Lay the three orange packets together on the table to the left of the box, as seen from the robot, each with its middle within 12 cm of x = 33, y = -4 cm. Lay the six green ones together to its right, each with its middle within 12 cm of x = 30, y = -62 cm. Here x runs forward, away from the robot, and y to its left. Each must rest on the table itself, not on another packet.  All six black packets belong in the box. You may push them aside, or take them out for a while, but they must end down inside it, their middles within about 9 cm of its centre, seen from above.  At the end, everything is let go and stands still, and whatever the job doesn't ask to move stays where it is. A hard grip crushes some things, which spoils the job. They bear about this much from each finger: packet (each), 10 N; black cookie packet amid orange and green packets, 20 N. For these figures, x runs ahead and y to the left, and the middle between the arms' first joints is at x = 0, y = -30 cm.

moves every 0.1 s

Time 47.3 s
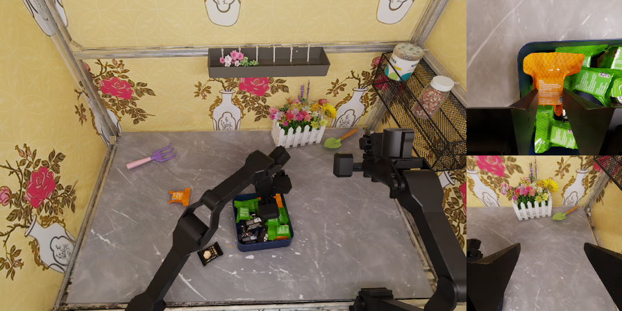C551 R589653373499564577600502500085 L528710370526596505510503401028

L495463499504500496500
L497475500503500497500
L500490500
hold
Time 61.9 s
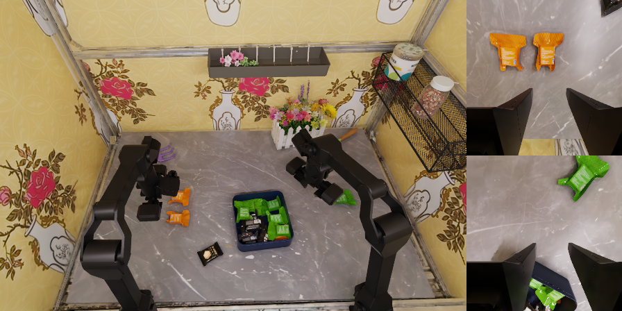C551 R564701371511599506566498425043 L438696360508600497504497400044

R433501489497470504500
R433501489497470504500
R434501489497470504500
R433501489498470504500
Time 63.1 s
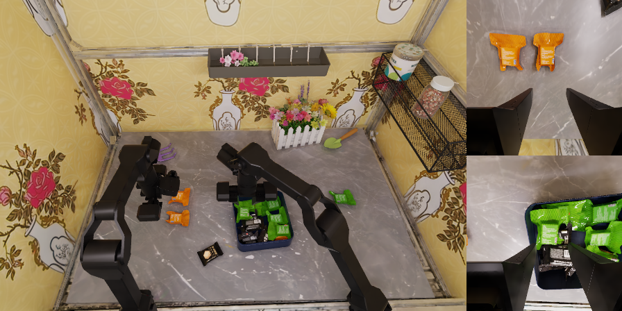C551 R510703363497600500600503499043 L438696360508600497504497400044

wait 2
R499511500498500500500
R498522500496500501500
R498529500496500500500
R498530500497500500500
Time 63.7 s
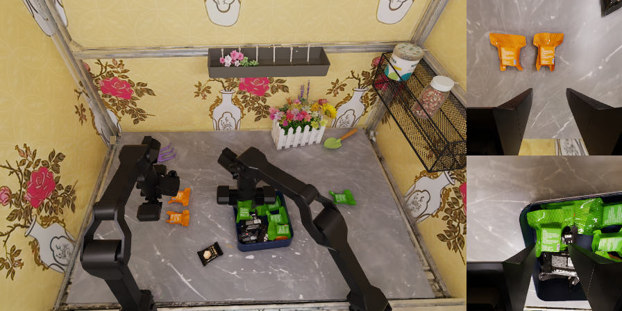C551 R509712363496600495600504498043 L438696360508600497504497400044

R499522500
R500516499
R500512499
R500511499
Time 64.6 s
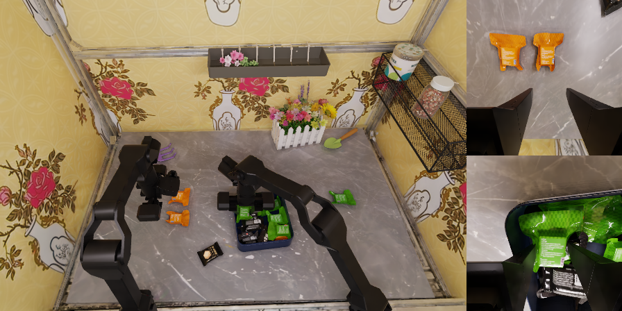C551 R509720363496600495600503498043 L438696360508600497504497400044

R500500500500500500487
R500500500500500500487
R500500500500500500494
hold
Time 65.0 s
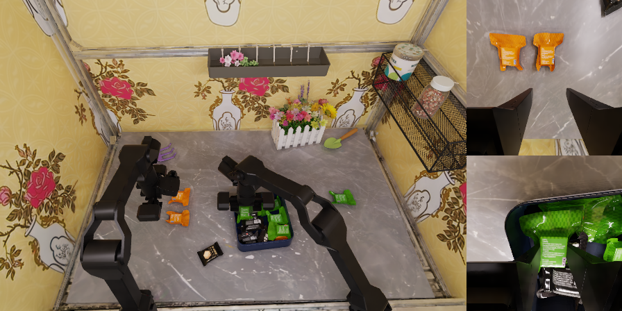C551 R509720363496600495600503498030 L438696360508600497504497400044

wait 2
R500494501
R500488501
R501480501
R501474501
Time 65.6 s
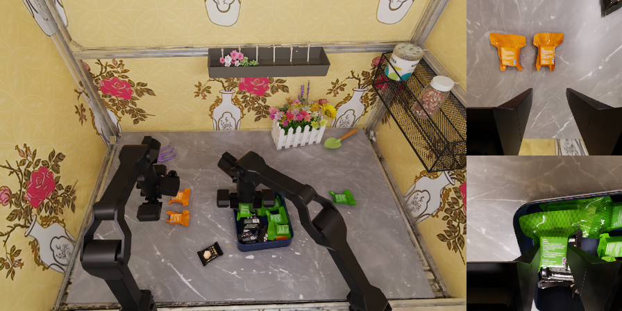C551 R509714363496600495600504498030 L438696360508600497504497400044

R501468502501500501500
R501465502
R501478502
R501493501
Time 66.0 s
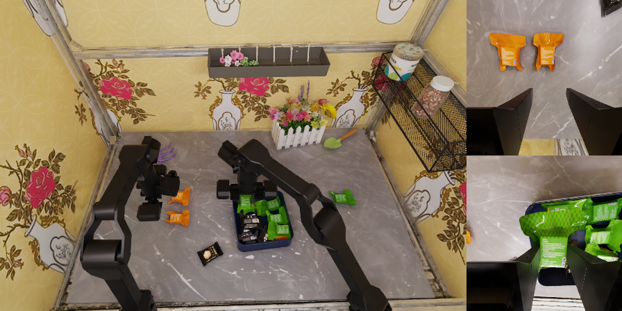C551 R510703364495600496600505498030 L438696360508600497504497400044

hold
hold
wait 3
R514500499501506500500
R528500498501512499500
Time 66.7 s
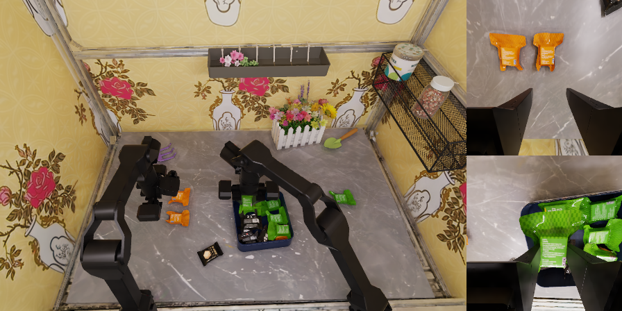C551 R513704364495600496600505494030 L438696360508600497504497400044

R547500497501521498500
R558499497502526498500
R564500496502528498500
R564500496501528498500
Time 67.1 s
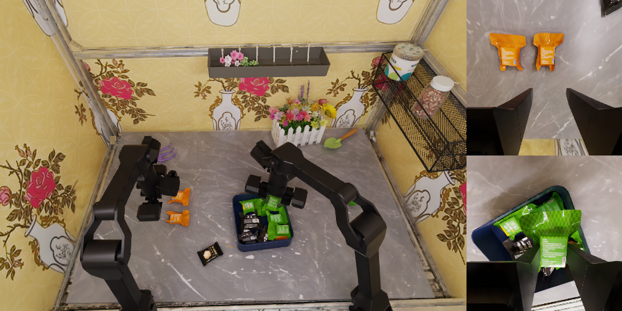C551 R536703362498600500591502460030 L438696360508600497504497400044

R565499495501529497500
R565500496501529497500
R564500496502529497500
R563500495502528497500
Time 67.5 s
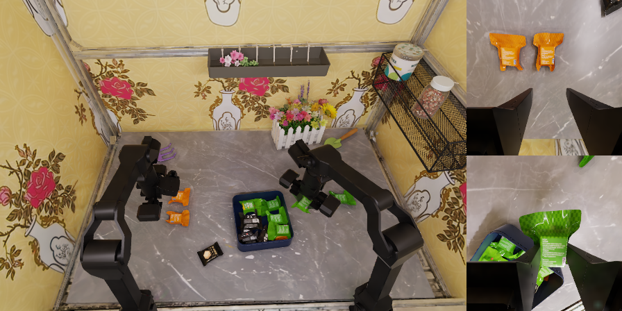C551 R563702360502600502568500427030 L438696360508600497504497400044

R565500496502528497500
R565500495501528498500
R564505496501528498500
R563510496501529497500
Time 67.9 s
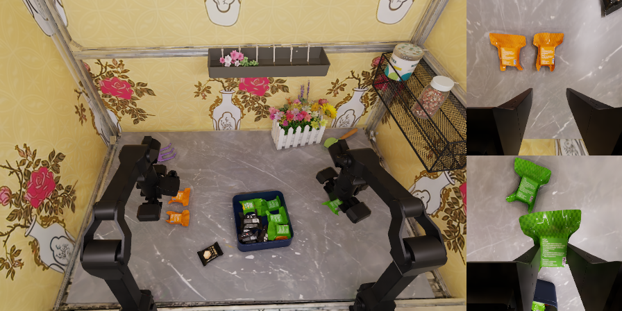C551 R589703357507600502535499406030 L438696360508600497504497400044

R552528496501528497500
R541543496502528497500
R522544498501520498500
R510538499501513499500
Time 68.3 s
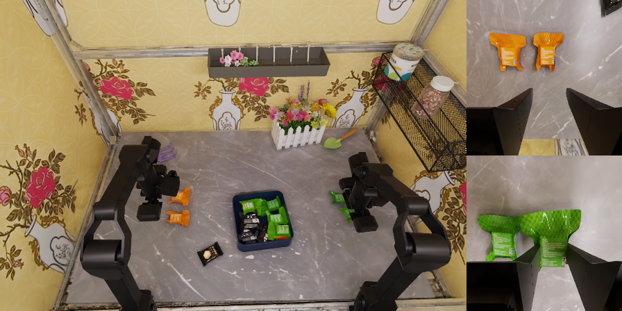C551 R603718356511599501502501400030 L438696360508600497504497400044

R502526500500505500500
R501518499
R500507501
R500504500
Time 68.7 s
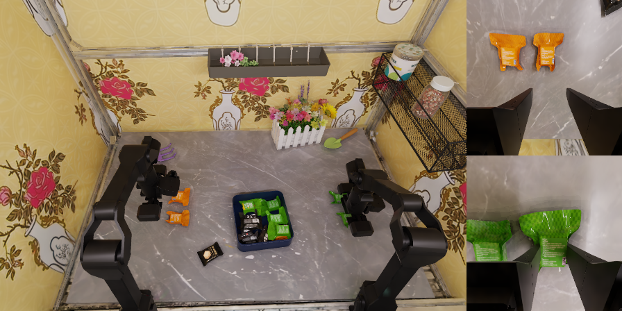C551 R603724355511599500499500400030 L438696360508600497504497400044

hold
hold
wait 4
R500499500500500500514
R500497500500500500514
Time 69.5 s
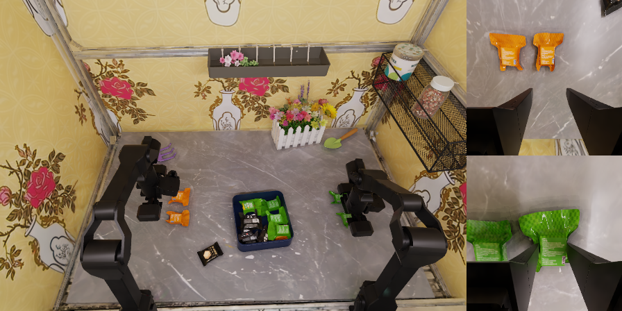C551 R603724355511599500499500400041 L438696360508600497504497400044

R500498500500500500508
hold
hold
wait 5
R500486500500500500496
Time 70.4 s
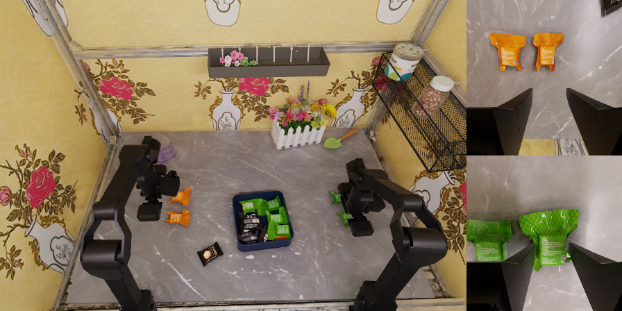C551 R603723355511599501499501400043 L438696360508600497504497400044

R499471500
R491454501502499501500
R483445502503498502500
R462456505504498503500
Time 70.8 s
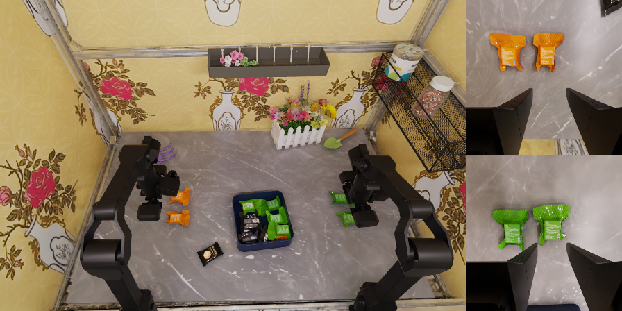C551 R598705356510599503502503400038 L438696360508600497504497400044

R446472505504498503500
R436490506504498503500
R435497507504498503500
R435502507503499503500
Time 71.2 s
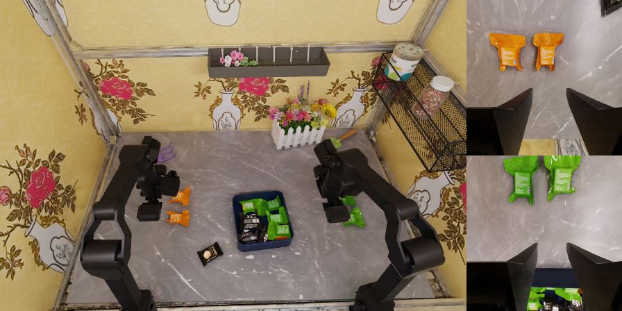C551 R573701359506599509504509400038 L438696360508600497504497400044

R435501508504499503500
R434501508504498503500
R434502507504498503500
R434502507504498503500
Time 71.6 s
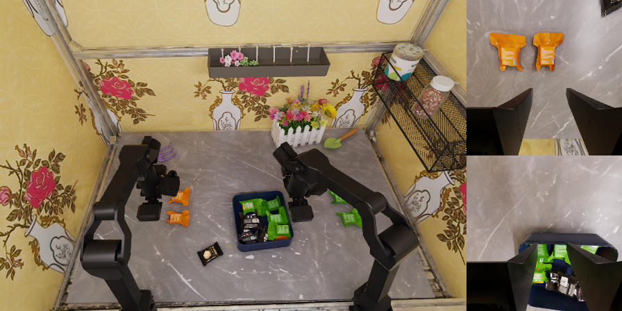C551 R547702362502599515506515401038 L438696360508600497504497400044

R435502507504498503500
R436501507504498503500
R437502507504499502500
R450501506503499502500
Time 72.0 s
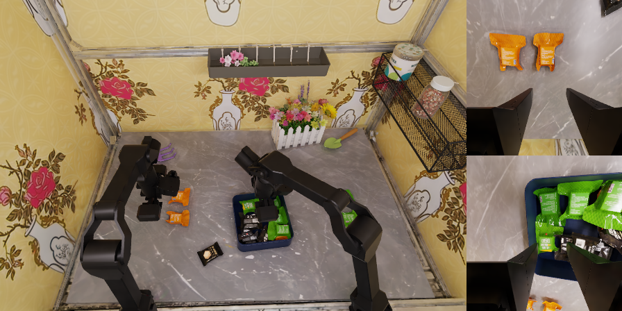C551 R521703365498598520508521402038 L438696360508600497504497400044

R462501505
R482500503
R493501500
hold
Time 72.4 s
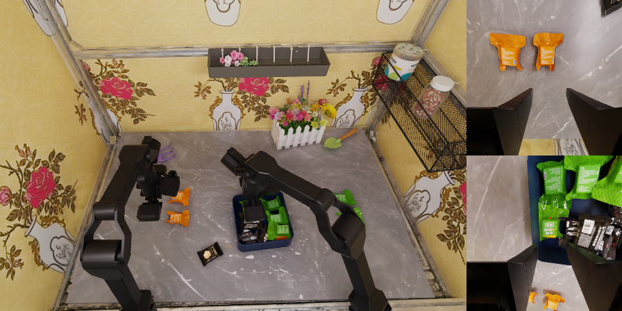C551 R514703365498598521508521403038 L438696360508600497504497400044

hold
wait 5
R500513503
R500527506
R500537507
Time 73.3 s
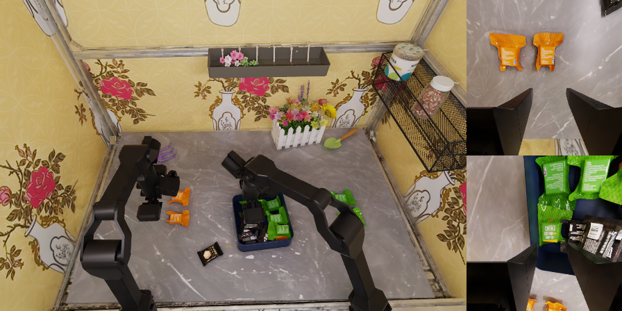C551 R514710367498598521508521403038 L438696360508600497504497400044

R499541508
R499530506
R500520504
R500513503
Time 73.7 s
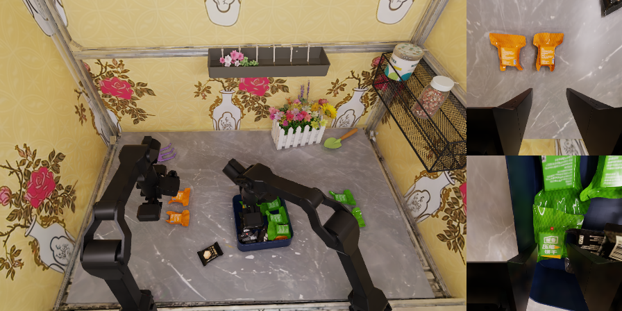C551 R514721369498598521508521403038 L438696360508600497504497400044

R500513503
R500509501
R500503500
hold
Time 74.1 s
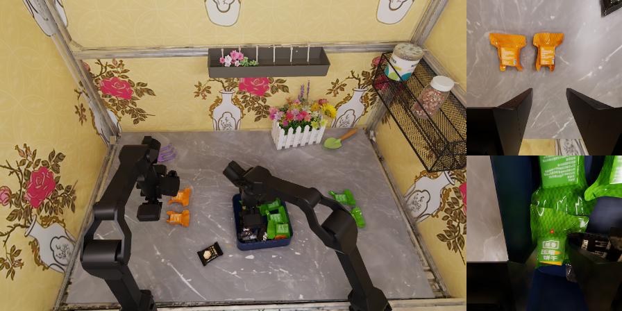C551 R514724369498598521508521403038 L438696360508600497504497400044

hold
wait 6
R500499500500499500491
R500500500500500500491
R500500500500500500495
